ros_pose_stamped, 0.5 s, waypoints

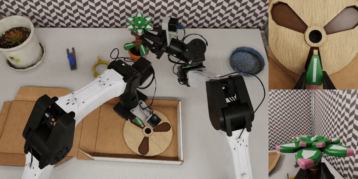R 556 -29 193, 33 91 25, 94 -34 -2, 24. L 312 -2 44, -15 -16 -98, -75 66 0, 27. Camera -1 -5 851, 46 1 -89, 1 -100 0
right_pose: {position: {x: 0.5565, y: -0.0291, z: 0.1926}, orientation: {x: -0.505, y: -0.345, z: -0.643, w: 0.460}}
right_gripper: {position: 0.0240}
left_pose: {position: {x: 0.3117, y: -0.0020, z: 0.0439}, orientation: {x: 0.409, y: -0.906, z: 0.045, w: 0.101}}
left_gripper: {position: 0.0268}

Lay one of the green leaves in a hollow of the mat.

right_pose: {position: {x: 0.5564, y: -0.0291, z: 0.1927}, orientation: {x: -0.508, y: -0.345, z: -0.641, w: 0.460}}
right_gripper: {position: 0.0117}
left_pose: {position: {x: 0.3139, y: -0.0027, z: 0.0343}, orientation: {x: 0.404, y: -0.908, z: 0.047, w: 0.102}}
left_gripper: {position: 0.0163}
